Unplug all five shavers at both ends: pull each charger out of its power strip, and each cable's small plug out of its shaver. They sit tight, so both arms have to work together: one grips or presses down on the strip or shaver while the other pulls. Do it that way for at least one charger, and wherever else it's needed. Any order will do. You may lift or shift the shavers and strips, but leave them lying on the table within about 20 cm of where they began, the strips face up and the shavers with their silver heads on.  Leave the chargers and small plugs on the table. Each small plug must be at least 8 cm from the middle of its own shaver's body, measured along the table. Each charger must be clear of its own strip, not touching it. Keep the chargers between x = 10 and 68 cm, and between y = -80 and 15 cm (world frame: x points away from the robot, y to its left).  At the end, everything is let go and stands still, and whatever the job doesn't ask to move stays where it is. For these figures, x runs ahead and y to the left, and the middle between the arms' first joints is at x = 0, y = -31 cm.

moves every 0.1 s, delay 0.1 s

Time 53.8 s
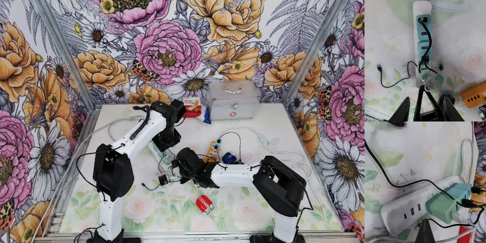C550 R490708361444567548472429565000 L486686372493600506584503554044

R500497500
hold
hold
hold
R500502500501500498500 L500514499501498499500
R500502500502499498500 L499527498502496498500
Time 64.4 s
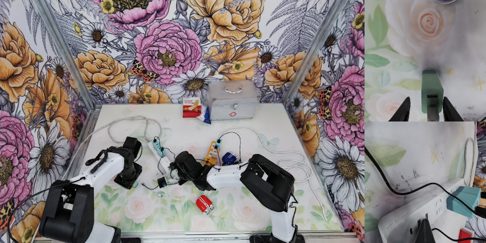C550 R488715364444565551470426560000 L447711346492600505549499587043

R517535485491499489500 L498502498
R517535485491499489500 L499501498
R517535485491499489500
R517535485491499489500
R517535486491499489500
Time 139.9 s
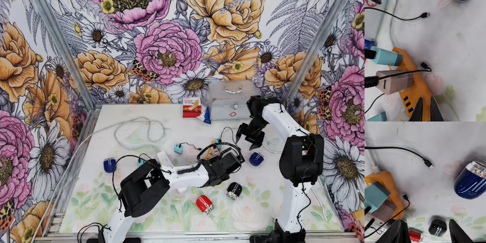C550 R564696375480598492590515459056 L543709360521572566539556427000

R460476499507485495500 L491484509508499502500
R460481498506486495500 L492484510508499502500
R462485498505487495500 L493484511508499501500
R473491498504491496500 L494485510506499500500
R478494498503492496500 L494486510505498500500
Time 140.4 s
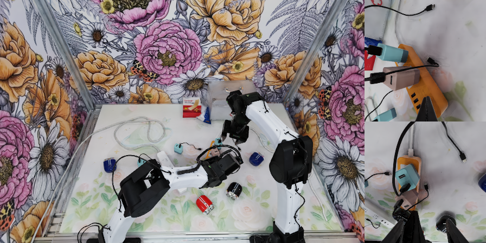C550 R548690375486599497597513479056 L540709362516569570533563430000

R482494497503494496500 L495486510504498499500
R482494499504494497500 L495487511504498499500
R482494498504495497500 L496487512504498499500
R484494499504495498500 L495488512504498499500
R486494501504496498500 L496488512503497498500
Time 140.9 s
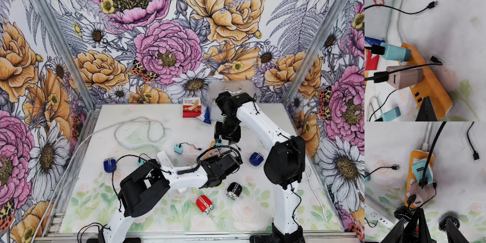C550 R542690374489599499598510486056 L539709363515568572532565431000

R488494501503497498500 L497488512503497498500
R488494501503497499500 L497489511503498498500
R488494500503497499500 L498489511503498498500
R489494499503498499500 L498489511503498498500
R492494500503498499500 L498489511502498498500
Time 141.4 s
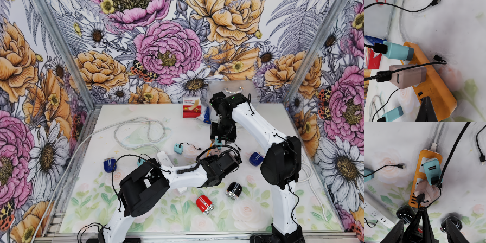C550 R539689374491600500599509490056 L538709364514568572531566432000

R494495501 L499490510502498497500
R496495501 L499490510502498497500
R497495502 L500490509502498497500
R496495501 L500490508502498497500
R496495501 L501490507502498497500
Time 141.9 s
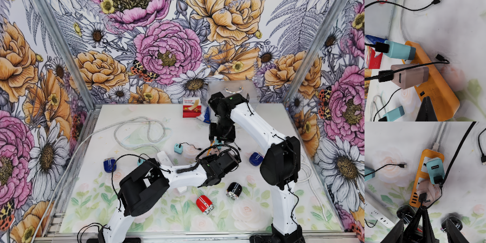C550 R539689374491600501599509491056 L538708365513567573532567433000

R496496501 L501492505502499498500
R497497501 L501494503
R499498500 L501496501
L501496501
L500497500
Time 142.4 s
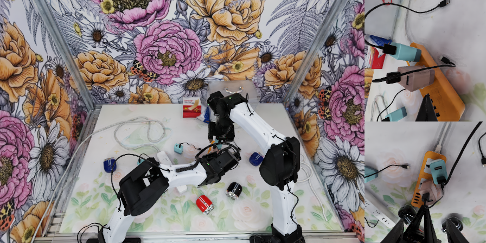C550 R538688374491600502599509492056 L538707367513566574534567434000

L500497500
L500498500
L500498500
L500498500
L500498500
L500498500
L500498500
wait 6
R501502500500498499500 L499500500
R501503500500495499500 L498500499
R502514499499493498500 L498499499501500500500
R502526499499490497500 L497499499
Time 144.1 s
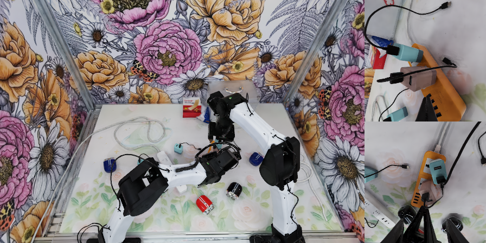C550 R538690373492600501600508494056 L538705367514565575534567435000

R502535499498491497500 L497510500
R500536502499491498500 L496522501501500502500
R498533506501494499500 L494530500
R497533506501495500500 L494535499500500504500
R497531506500496500500 L495538499499500504500
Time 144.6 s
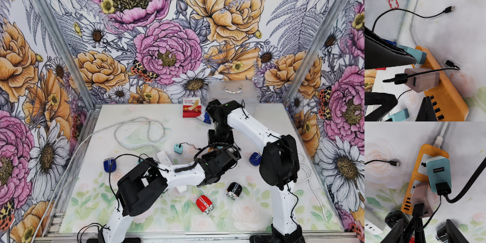C550 R539701372495600497600505499056 L538706368516563576536569437000

R497527506500497500500 L496541498498500504500
R497522505 L494541496497500505500
R498518503 L493539494496500506500
R499513502500498500460 L493533495496500506500
R499509502500498500460 L494529495496500506500
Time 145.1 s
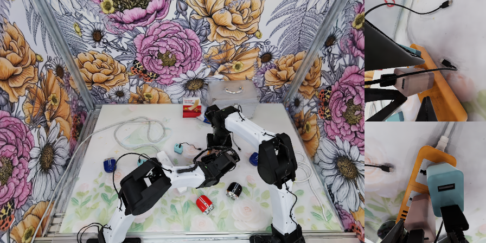C550 R539707373495600497600505500031 L538710368516562577536569437000

R499508502500498500462 L494529495496500505500
R500508501500498500475 L494528495496500505500
R500508501500498500475 L494528495496500505500
R500508501499498499475 L494529495496500505500
R500508501499505499490 L494525495497500505500
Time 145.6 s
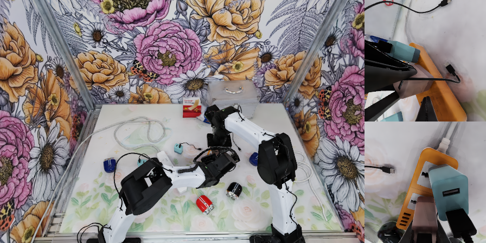C550 R539707373496600498600504500025 L538713368514563576534569436000

R500508500499513499490 L495517496498500503500
R500507501499521500490 L495515496497501503500
R500507500499526500490 L495515495497501503500
R500508500499528500490 L495515495496501504500
R500508499499530500490 L495514495496501504500
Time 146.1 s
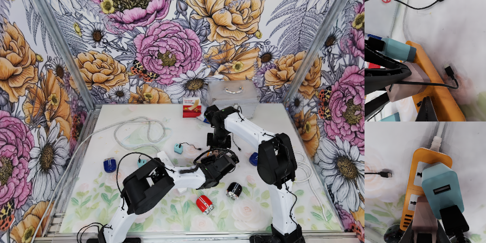C550 R538707373496600498598504482026 L538713368514562577535570438000

R501508499499523500490 L492522491493502507500
R501507499499516500490 L490528488491503509500
R501507499498510500490 L487533485489503511500
R501507499499506500490 L486536483488504512500
R501507499499505500490 L486538482487504512500
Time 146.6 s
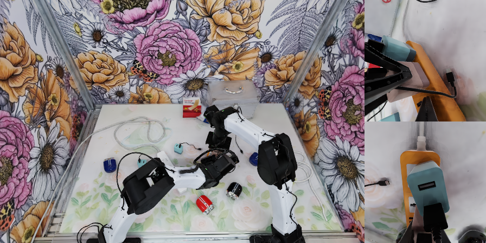C550 R538707373496600499594504466025 L538713368514562577535570438000

R501507499499504500490 L486538482487504512500
R501507499499504500490 L485541481486504513500
R501507499499504500490 L484544480486504513500
R501507499499503500490 L483546479485505514500
R501507499499503500490 L483549478484505514500
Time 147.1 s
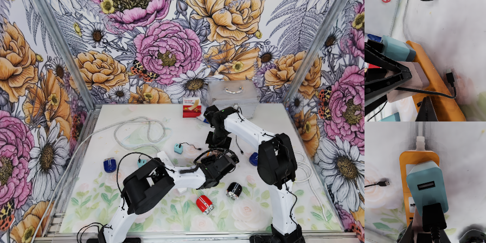C550 R538707373496600499594504466026 L538713368514562577535570437000

R501507499499503500490 L482551477484505515500
R501507499499503500490 L482551477484505515500
R501507499499503500490 L482551477484505515500
R501507499499503500490 L482551477484505515500
R501507499499503500490 L482551477484505515500
R501507499499503500490 L482551477484505515500
R501507499499503500490 L482551477484505515500
R501507499499503500490 L482551477484505515500
R501507499499503500490 L482551477484505514500
R500493501499503500490 L482551477484505514500
R499478503499503500490 L482551477484505514500
R498461504499503500490 L482551477484505514500
